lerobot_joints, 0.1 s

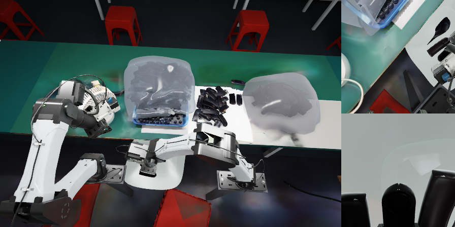R joints 82 124 76 -31 0 0, 58 108 -35, 3 18 -98, 99 -14 0, 25. L joints 1 49 62 -87 18 47, 137 260 212, 26 -31 -91, -75 -66 0, 41. Camera -154 9 842, 50 1 -87, 5 -100 2
{"right_j1.pos": 82.3, "right_j2.pos": 123.7, "right_j3.pos": 76.0, "right_j4.pos": -31.4, "right_j5.pos": 0.1, "right_j6.pos": 0.2, "right_grip.pos": 27, "left_j1.pos": 0.8, "left_j2.pos": 48.8, "left_j3.pos": 61.5, "left_j4.pos": -86.9, "left_j5.pos": 18.0, "left_j6.pos": 47.3, "left_grip.pos": 44}

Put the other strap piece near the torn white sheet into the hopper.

{"right_j1.pos": 82.4, "right_j2.pos": 123.6, "right_j3.pos": 76.4, "right_j4.pos": -31.8, "right_j5.pos": 0.7, "right_j6.pos": 0.7, "right_grip.pos": 38, "left_j1.pos": 0.8, "left_j2.pos": 48.8, "left_j3.pos": 61.5, "left_j4.pos": -86.9, "left_j5.pos": 18.0, "left_j6.pos": 47.3, "left_grip.pos": 45}
